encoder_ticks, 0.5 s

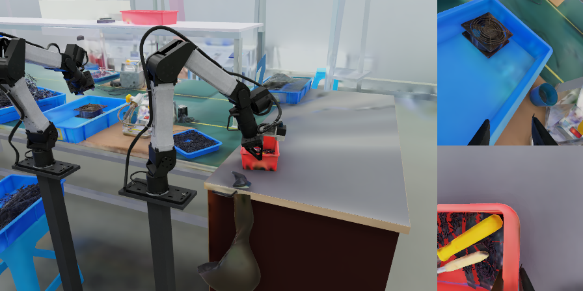R joints -40 94 57 -33 6 36, 264 -469 58, 21 -30 -93, -96 -25 -14, 12. L joints 9 68 49 -19 -11 -34, 351 321 187, 73 32 -61, 60 -72 34, 38. Camera -773 -751 556, 85 35 -40, 38 -92 0
1595,3119,2702,1670,2116,2459,12,2153,2827,2600,1833,1925,1659,38

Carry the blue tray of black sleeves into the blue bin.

1595,3119,2702,1670,2115,2459,0,1930,2697,2661,1576,1989,1956,38
